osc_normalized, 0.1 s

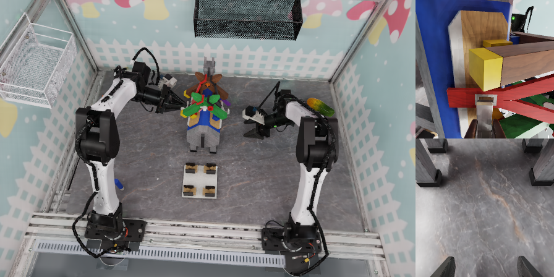R 421 -154 44, 3 77 -63, 100 -4 0, 59. L 415 102 186, -3 -94 -35, -1 -35 94, 13. Camera -145 -12 944, 49 2 -87, 6 -100 1

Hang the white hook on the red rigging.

[0.000, 0.000, 0.000, 0.000, 0.000, 0.000, -0.28, -0.002, -0.006, 0.004, 0.000, -0.008, -0.022, 1.00]
